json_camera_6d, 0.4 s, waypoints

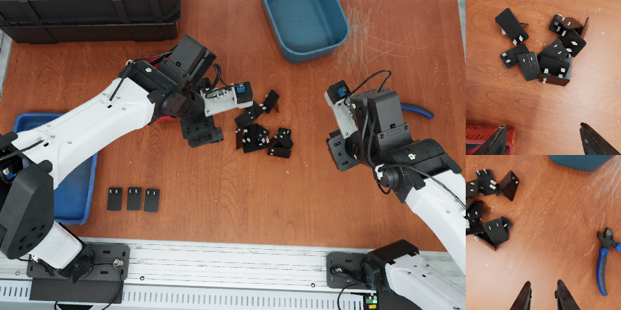R 212 -38 772, -12 -22 97, 90 -43 1, 26. L -37 -69 806, 41 16 90, 21 94 -26, 71. Camera 855, 2 -26 -96
{"right": {"position": [0.212, -0.038, 0.772], "rotation": [-0.417, -0.874, -0.251, 0.901, -0.434, 0.013], "gripper": 0.026}, "left": {"position": [-0.037, -0.069, 0.806], "rotation": [0.888, -0.297, -0.350, 0.213, 0.942, -0.259], "gripper": 0.071}}

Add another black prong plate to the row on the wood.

{"right": {"position": [0.231, -0.051, 0.770], "rotation": [-0.234, -0.917, -0.323, 0.965, -0.259, 0.035], "gripper": 0.026}, "left": {"position": [-0.019, -0.056, 0.822], "rotation": [0.885, -0.181, -0.429, 0.062, 0.959, -0.277], "gripper": 0.072}}
